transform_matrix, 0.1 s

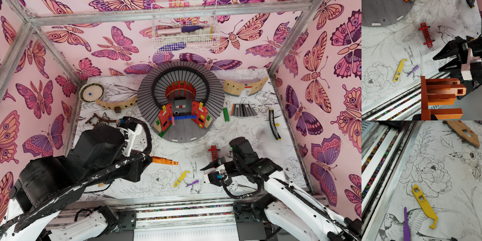R 139 -86 137, -6 84 -54, 95 22 23, 43. L 157 98 369, 31 -55 -78, -33 -83 45, 5. Camera 25 7 869, 44 -2 -90, -6 -100 -1
right matrix: -0.314 0.948 -0.061 0.139 0.497 0.218 0.840 -0.086 0.809 0.233 -0.540 0.137; gripper: 0.043
left matrix: 0.892 -0.334 0.306 0.157 -0.121 -0.826 -0.550 0.098 0.437 0.454 -0.777 0.369; gripper: 0.005

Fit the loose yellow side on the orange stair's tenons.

right matrix: -0.395 0.896 -0.204 0.148 0.512 0.399 0.761 -0.062 0.763 0.196 -0.616 0.112; gripper: 0.044
left matrix: 0.891 -0.349 0.291 0.153 -0.139 -0.819 -0.557 0.099 0.433 0.456 -0.778 0.367; gripper: 0.000
